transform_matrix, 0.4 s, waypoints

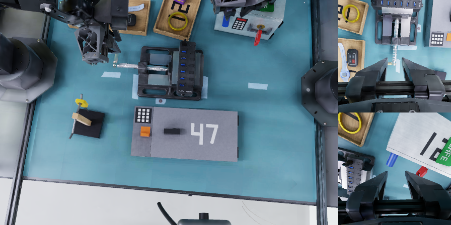R 157 -135 154, 0 1 -100, 31 -95 0, 34. L 33 157 182, 4 -42 -91, -100 -8 0, 25. Camera -250 14 790, 20 1 -98, 8 -100 1
right matrix: 0.951 0.309 0.002 0.157 0.309 -0.951 0.006 -0.135 0.004 -0.005 -1.000 0.154; gripper: 0.034
left matrix: 0.070 -0.997 0.037 0.033 -0.905 -0.079 -0.418 0.157 0.419 -0.004 -0.908 0.182; gripper: 0.025

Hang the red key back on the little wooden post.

right matrix: 0.793 0.609 -0.007 0.147 0.609 -0.793 -0.005 -0.147 -0.009 -0.001 -1.000 0.153
left matrix: 0.076 -0.996 0.042 0.041 -0.905 -0.087 -0.418 0.163 0.420 -0.006 -0.908 0.182; gripper: 0.024
